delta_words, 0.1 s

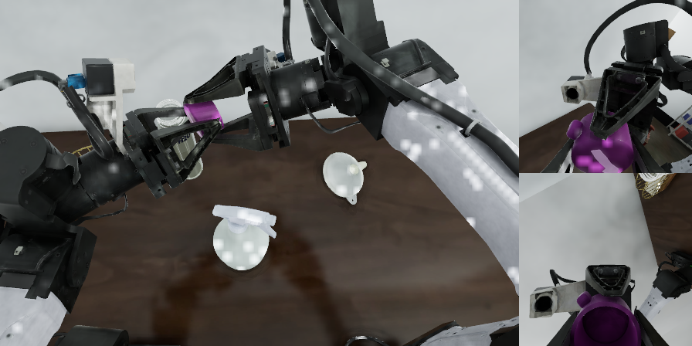R -69 401 263, -95 26 -14, 30 86 -42, 48. L -73 405 260, 84 -1 55, 47 -51 -72, 48. Camera 720, -1 90 43, 100 1 0

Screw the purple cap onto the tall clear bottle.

R right 0 tipaway 0 close 7 L right 0 tipaway 0 close 8
